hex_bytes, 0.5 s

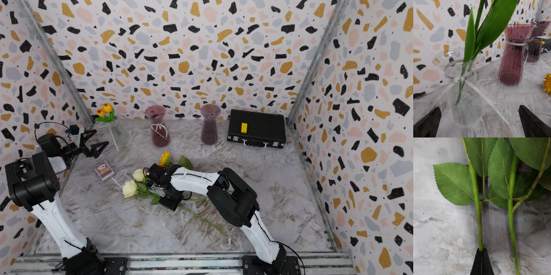R -129 865 373, -12 99 6, 42 -1 91, 1. L -474 746 627, 67 9 74, 74 0 -67, 97. Camera 888, 1 76 65, 100 -2 0

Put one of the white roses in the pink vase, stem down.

66664E731808821813FFF800800800800800800004
